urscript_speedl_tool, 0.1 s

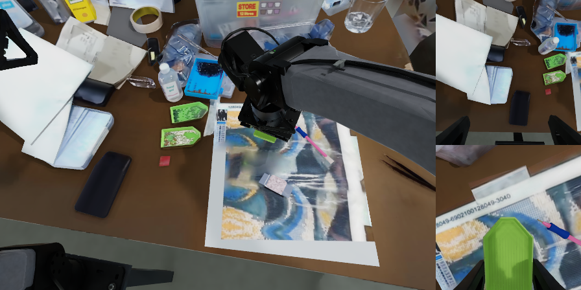R 74 492 288, 13 95 30, 90 1 -44, 51. L -322 246 271, 7 90 44, 99 0 -15, 92. Camera 540, -7 90 44, 100 8 0

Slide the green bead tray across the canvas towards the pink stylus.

speedl(in_tool([-0.001, 0.033, 0.032, -0.16, 0.10, 0.05]), a=5) # right
rq_move(143) # right
speedl(in_tool([0.000, 0.000, 0.000, 0.00, 0.00, 0.00]), a=5) # left
rq_move(0) # left
